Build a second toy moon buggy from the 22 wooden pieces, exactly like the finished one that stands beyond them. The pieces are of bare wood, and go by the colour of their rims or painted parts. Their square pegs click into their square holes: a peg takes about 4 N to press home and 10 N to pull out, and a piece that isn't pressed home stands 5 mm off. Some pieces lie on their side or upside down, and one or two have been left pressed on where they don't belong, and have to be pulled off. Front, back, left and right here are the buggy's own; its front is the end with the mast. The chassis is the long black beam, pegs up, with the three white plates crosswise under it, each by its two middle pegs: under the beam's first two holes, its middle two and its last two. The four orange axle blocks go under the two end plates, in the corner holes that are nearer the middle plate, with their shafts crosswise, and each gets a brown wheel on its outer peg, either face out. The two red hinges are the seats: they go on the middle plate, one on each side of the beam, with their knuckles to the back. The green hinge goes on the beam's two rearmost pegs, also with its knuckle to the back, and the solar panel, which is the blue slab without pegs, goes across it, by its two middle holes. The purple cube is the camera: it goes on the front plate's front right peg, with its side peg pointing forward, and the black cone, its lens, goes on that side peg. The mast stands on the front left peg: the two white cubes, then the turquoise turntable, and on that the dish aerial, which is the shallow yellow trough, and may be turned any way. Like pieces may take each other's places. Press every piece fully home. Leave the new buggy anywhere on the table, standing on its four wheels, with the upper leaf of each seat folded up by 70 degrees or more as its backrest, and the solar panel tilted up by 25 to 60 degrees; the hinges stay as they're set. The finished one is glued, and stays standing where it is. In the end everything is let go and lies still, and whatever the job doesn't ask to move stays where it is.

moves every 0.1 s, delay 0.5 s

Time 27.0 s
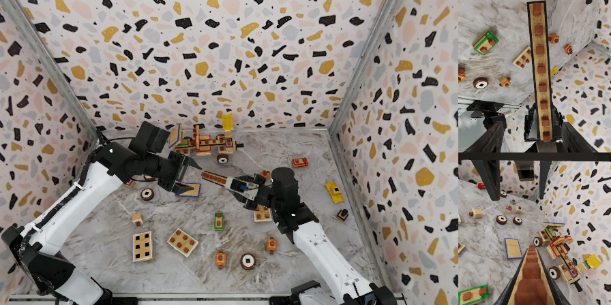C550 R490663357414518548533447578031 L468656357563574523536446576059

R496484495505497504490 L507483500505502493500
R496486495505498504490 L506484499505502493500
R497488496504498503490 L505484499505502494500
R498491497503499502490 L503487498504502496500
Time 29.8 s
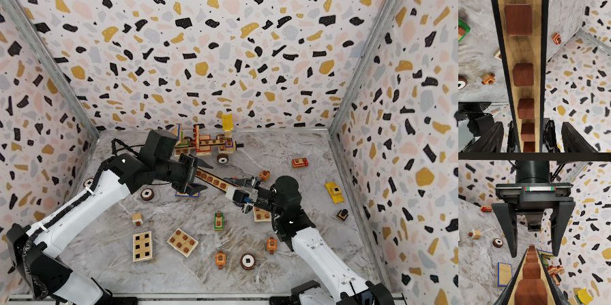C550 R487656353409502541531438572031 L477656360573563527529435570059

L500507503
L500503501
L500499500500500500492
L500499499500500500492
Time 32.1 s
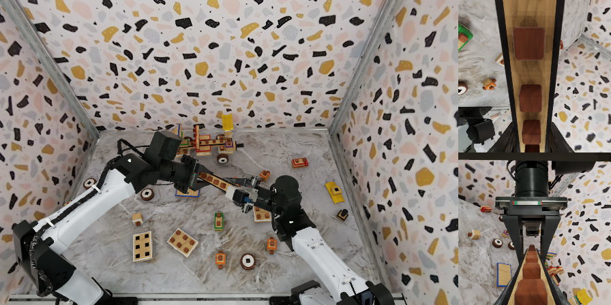C550 R487655353409502541531437571031 L478659362570565528530437572031

R500502500 L500497501
R500502500 L500497501
R506502498 L500497501
R511502495 L500497501
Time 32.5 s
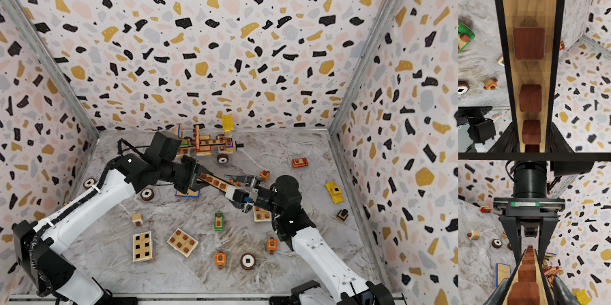C550 R487655353409502541531437571045 L477660361570566527530438572031

R519502491 L500498501
R524505488 L501497501
R527509486497499499500 L494492497
R528512486496499499500 L487486494
R531510481493498498500 L484481494504505506490
R533509475490497497500 L482476497509510510490
R531512467480499496500 L482487501516519517490
R527514463471501497500 L481511505520525525490
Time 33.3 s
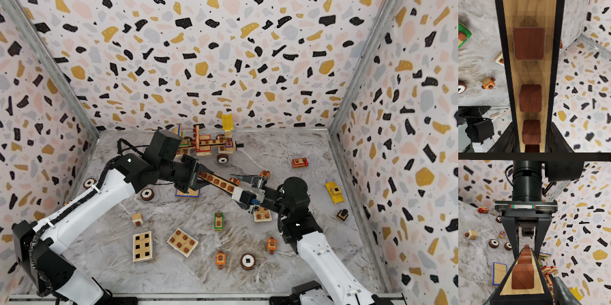C550 R494651351409499542533434568045 L478658362571565528529437572031

R517534473460507495500 L479537506519530533490
R509559485451513492500 L477547506519533537490
R507586492445518486500 L476541505519537536490
R511599495444522479500 L474534504520539534490
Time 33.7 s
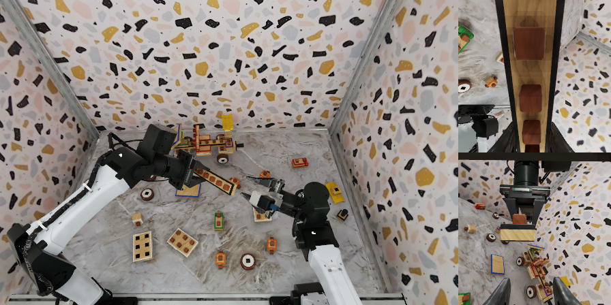C550 R506649346412501547535434567045 L475648361570565529537432563031

R521598488449523471500 L473531502518542532490
R528593482454523465500 L471531502516543532490
R536582476461520461500 L471533501512545532490
R541574473465518458500 L471534501510546532490
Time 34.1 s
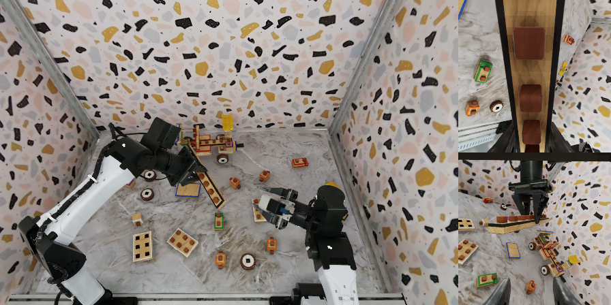C550 R510655339417521552538455580045 L471658363556579524572439533031

R543557476472515459500 L470536499507547531490
R541545479477511462500 L469537498505548530490
R535532488483509468500 L470540498502549529490
R528523495486507473500 L470543500500549528490
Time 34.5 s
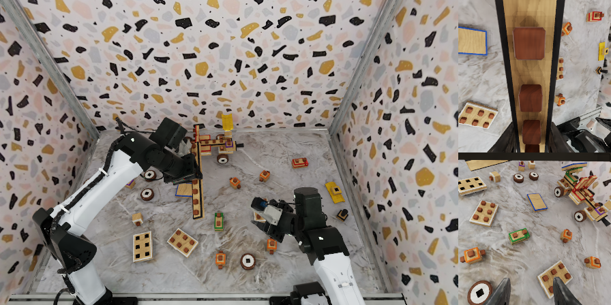C550 R513681336439565545544481588045 L466665364541589519591460490031

R518515503490505480500 L473559500497545524490
R511511507492504486500 L475573500495540522490
R508508502494503492500 L478583497494527517490
R506506497495502495500 L484585498495517511490
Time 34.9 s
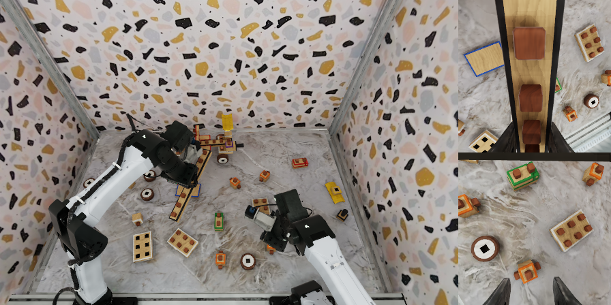C550 R522695332472591532546483587045 L460675364523596512583487446031

R505504494496501497500 L488573498497508506490
R504504494496501498500 L491560499499504503490
R503504494496501498500 L493544501
R503504493496501499500 L493536500
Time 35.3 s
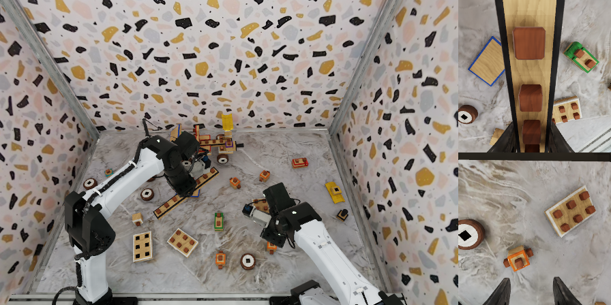C550 R525698335488595527546481587045 L454693363507600503557499418031

R503504493496501499500 L492526499499500503490
R502504494496501499500 L491520496498500504490
R502503495497501499500 L489519494497500505490
R501502497 L488521492496500505490
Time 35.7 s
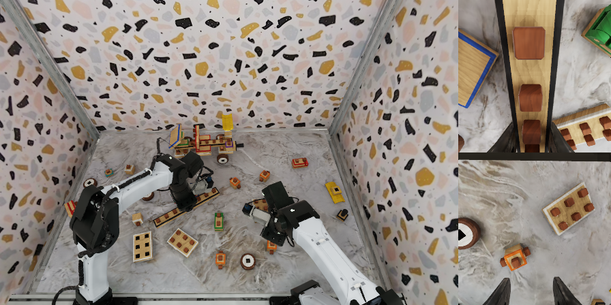C550 R525698335489596527546480587045 L452711362504600501551499414031

L487522491495500505490
L488522490494500505490
L488521490495500505490
L487520490495499505490
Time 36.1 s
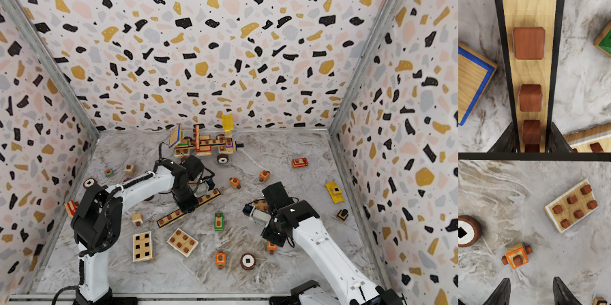C550 R526699334490596525547482587045 L453715364506600504551501414031

L487520490495499505490
L487519490495499505490
L487518490494499505490
L487517489494499506490
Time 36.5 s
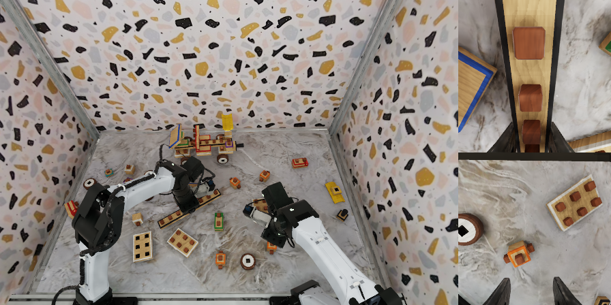C550 R526699334491597524547483587045 L453717364506600504551501414031

L487515489494499506490
L487514490495499505490
L487513490495499505490
L487513490495499505490
